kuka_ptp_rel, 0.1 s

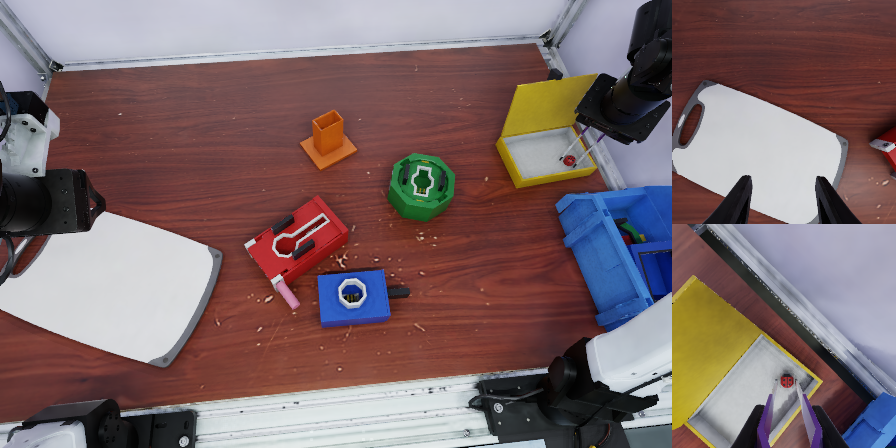R joints -19 102 78 -39 13 22, 403 -475 114, 35 -35 -87, -69 -73 2, 31. L joints 1 65 64 -61 2 1, 273 307 197, 47 -1 -88, 0 -100 1, 47. Camera 10 11 617, 44 -5 -90, -9 -100 0

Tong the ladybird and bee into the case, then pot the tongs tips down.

R: PTP_REL {A1 0.05, A2 -0.08, A3 0.53, A4 -0.60, A5 -0.04, A6 0.04}
R: GRIP(28.7)
L: GRIP(47.5)
